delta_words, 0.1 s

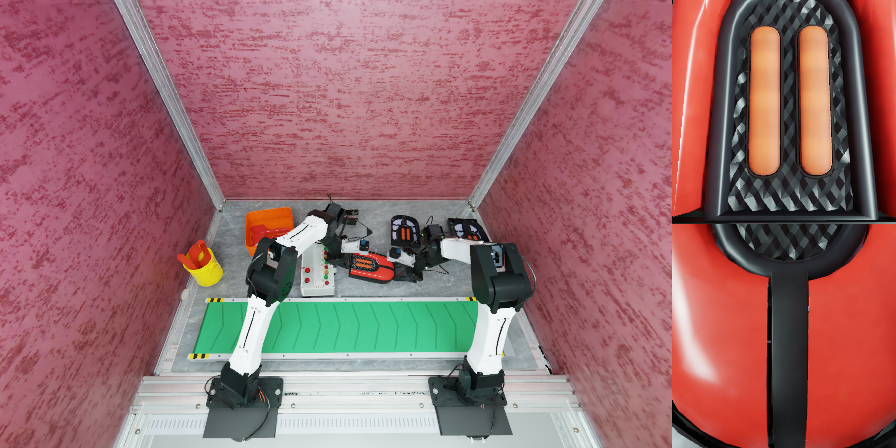R 230 877 496, -63 77 7, 12 2 99, 50. L 49 844 522, 46 89 -6, -13 0 -99, 40. Camera 892, 1 77 64, 100 -1 0

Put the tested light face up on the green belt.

R left 14 up 55 away 1 tipaway 2 ccw 2 tipleft 4 open 1 L right 21 up 53 near 8 cw 2 tipright 5 open 1
